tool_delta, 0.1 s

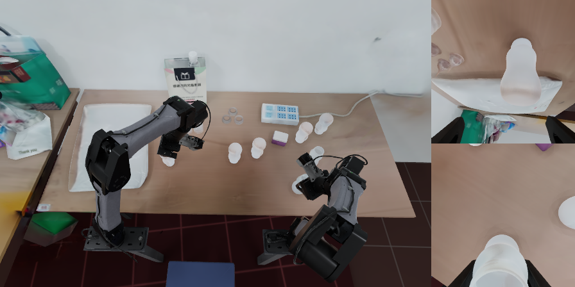R 319 842 324, -25 87 42, 87 1 50, 50. L -188 773 456, -44 88 17, -11 14 -98, 92. Camera 914, -1 86 51, 100 1 0

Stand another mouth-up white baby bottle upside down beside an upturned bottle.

R500500500500500500495 L504487484501526460501
